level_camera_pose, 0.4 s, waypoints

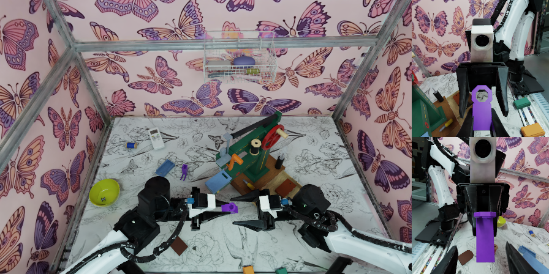R 72 618 253, -100 -7 -5, -4 -22 98, 54. L 41 598 251, 99 10 4, 2 23 -97, 18. Camera 880, -1 77 64, 100 2 0
R518654313400493495496478598054 L510650313599510504502523403018

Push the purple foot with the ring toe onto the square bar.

R517654314400493496498478598054 L510649313599510504502523403003
